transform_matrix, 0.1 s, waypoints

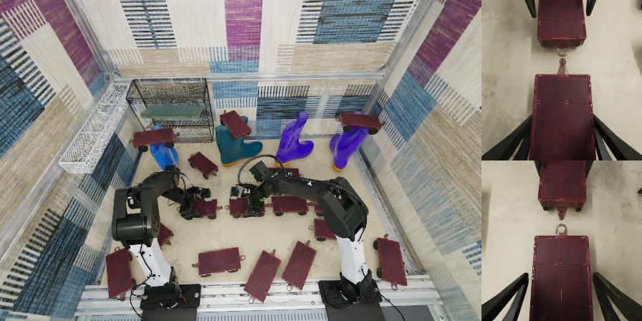R 319 45 44, -2 58 -81, 100 4 0, 92. L 317 227 41, -1 -58 -81, -100 0 1, 75. Camera -114 57 879, 63 0 -78, -2 -100 -2
right matrix: -0.032 0.999 -0.021 0.319 0.811 0.039 0.583 0.045 0.584 0.002 -0.812 0.044; gripper: 0.092
left matrix: 0.002 -1.000 -0.009 0.317 -0.812 0.003 -0.584 0.227 0.584 0.008 -0.812 0.041; gripper: 0.075

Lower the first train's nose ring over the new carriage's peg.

right matrix: -0.026 0.999 -0.022 0.318 0.812 0.034 0.582 0.042 0.583 -0.003 -0.813 0.039; gripper: 0.067
left matrix: -0.013 -1.000 -0.009 0.320 -0.806 0.015 -0.592 0.225 0.592 0.000 -0.806 0.041; gripper: 0.064
